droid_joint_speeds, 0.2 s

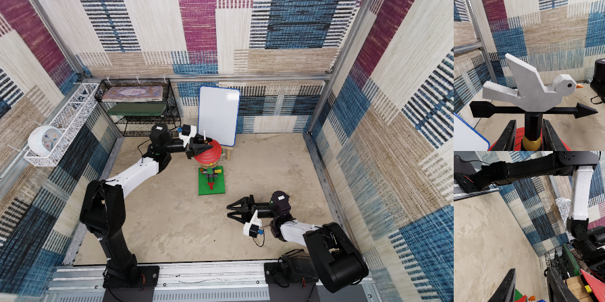R joints 19 75 12 62 -72 -65, 181 -77 177, -1 100 0, 44 0 90, 30. L joints -19 108 81 27 67 10, 410 -1 307, 6 -100 0, -98 -6 -16, 28. Camera -107 -65 902, 62 -1 -78, -2 -100 -1

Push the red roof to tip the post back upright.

[0.00, 0.00, 0.00, 0.00, 0.00, 0.00, 0.68, 0.04, 0.18, 0.25, -0.03, 0.03, -0.20, 0.70]
